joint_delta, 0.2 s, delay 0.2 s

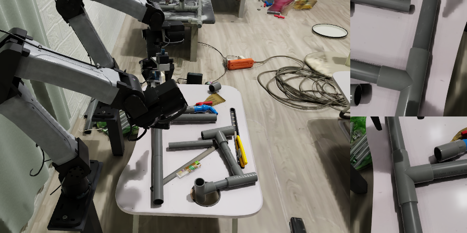R joints 18 69 37 -35 -47 -55, 192 -8 124, 3 78 -63, 99 -9 -5, 57. L joints 16 71 44 -66 38 88, 192 147 115, 13 -60 -79, -95 -29 6, 55. Camera 275 -654 653, -3 77 -64, 100 4 0

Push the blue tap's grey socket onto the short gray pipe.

R598416451637739827501 L451435514576389192501
